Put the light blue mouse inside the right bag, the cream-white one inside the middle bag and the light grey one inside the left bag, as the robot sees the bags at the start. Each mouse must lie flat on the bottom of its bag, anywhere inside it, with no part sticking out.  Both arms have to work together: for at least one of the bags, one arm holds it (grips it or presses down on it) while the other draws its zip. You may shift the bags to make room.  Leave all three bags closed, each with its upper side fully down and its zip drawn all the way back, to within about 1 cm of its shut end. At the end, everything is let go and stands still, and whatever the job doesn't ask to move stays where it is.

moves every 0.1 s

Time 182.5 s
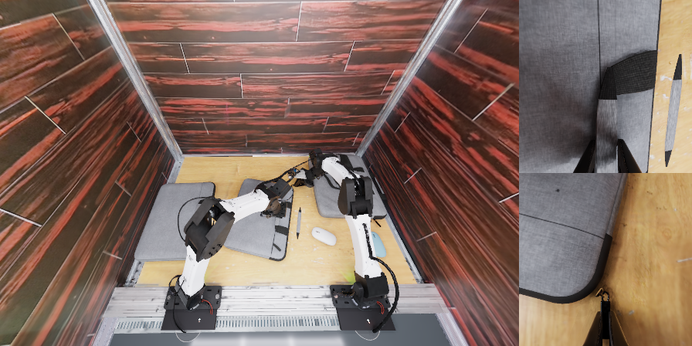C551 R551696388446584501495496600008 L526689340528594517594477474018

R452495515512488518492 L489510491495500505490
R454496513511488518492 L489510492495500505490
R456496512511489517492 L489510492495500505490
R458496511511489517492 L489510491495500505490
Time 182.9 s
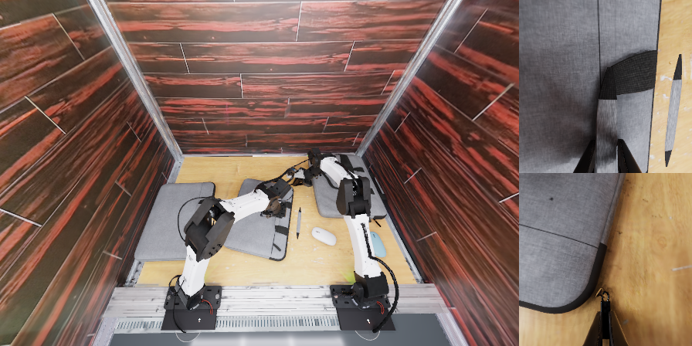C551 R550696389445583501495495600009 L526689340528594517594477474018

R460496510510489517492 L489510491495500505490
R460496510510489517492 L489510491495500505490
R460496510510489517492 L489510492495500505490
R464496509510489516492 L489510492495500505490
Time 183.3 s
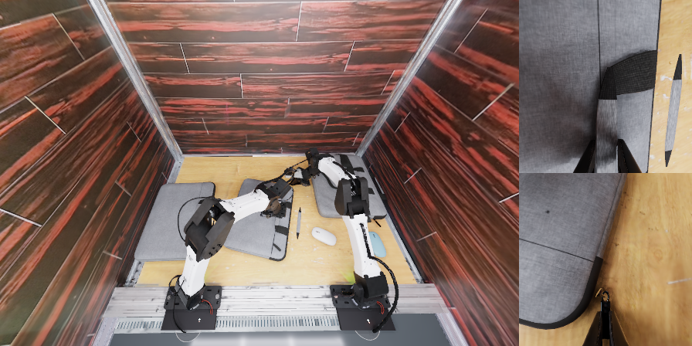C551 R547696390443582502493492599009 L526689340528594517594477474018

R472496506508491514492 L489510492495500505490
R483495505505494512491 L489510491495500505490
R492496504503497509491 L489510491495500505490
R496496503501499506491 L489510492495500505490
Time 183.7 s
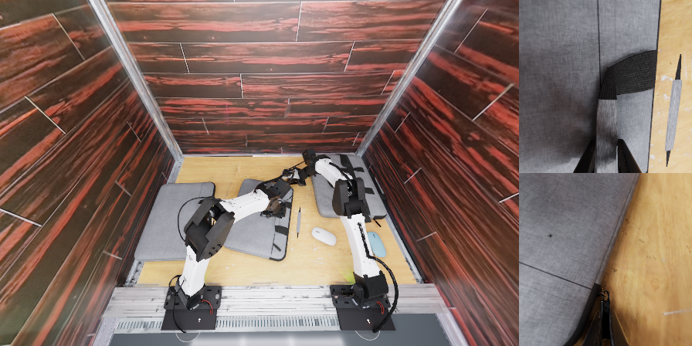C551 R540696391436576502485485598009 L525689340528595517594477475018

R497496503500501505491 L489510492495500505490
R497496503500501504491 L490510492495500505490
R498497503 L490510491495500505490
R499497502 L490510491495500505490
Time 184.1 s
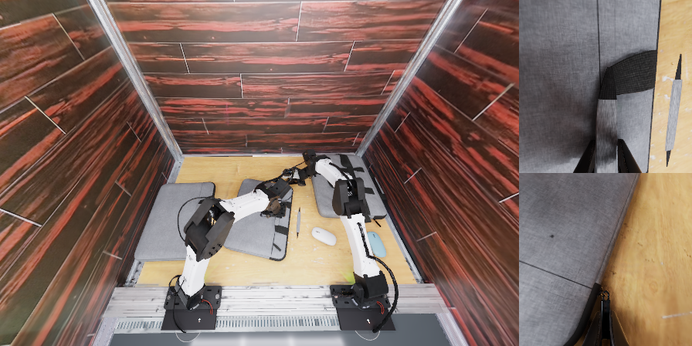C551 R540696391433574502485484598010 L525689340527595517594477475018

R500497502 L490510491495501505490
R500497502 L490510491495501505490
R500497502 L490510491495501505490
R500497502 L491510491495501504490
R501497502 L491510491495501504490
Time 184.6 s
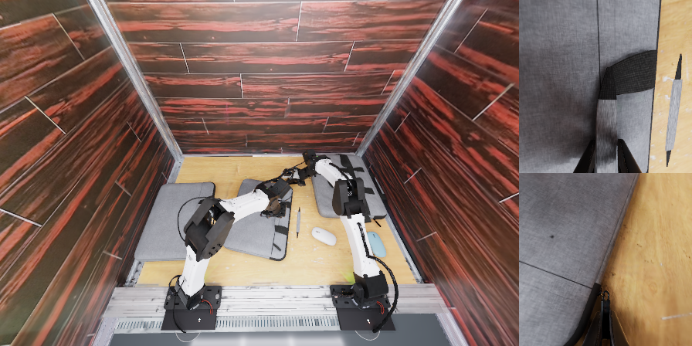C551 R539696391433574502485484598010 L525689341527595517594477475018

R501497501 L491510491495501504490
R501497501 L491510491495501504490
R501497501 L491510490495501504490
R501498501 L491510490495501504490
R501498501 L491510490495501504490
R501499501 L494507494497501503490
R501500500 L497504497498500502490
R501501500500500500514 L497504497
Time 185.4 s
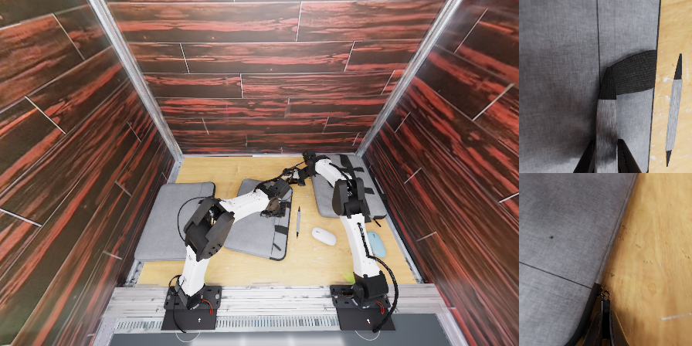C551 R539696391432573502486484598010 L525689341527595518594478476018

R501501500500500500513 L497504497
R501501499500500500510 L497504497
R509512489493501494500 L497504497
R513520482489502490500 L497504497
